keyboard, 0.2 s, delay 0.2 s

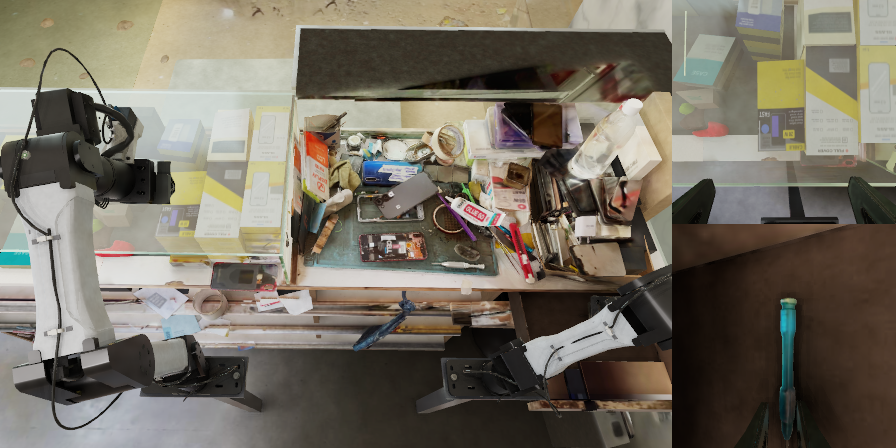R 644 958 267, 40 85 34, -1 38 -93, 21. L -327 588 388, 1 89 46, 100 -1 0, 92. Camera 887, 1 88 47, 100 -1 0

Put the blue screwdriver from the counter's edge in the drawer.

R> w1
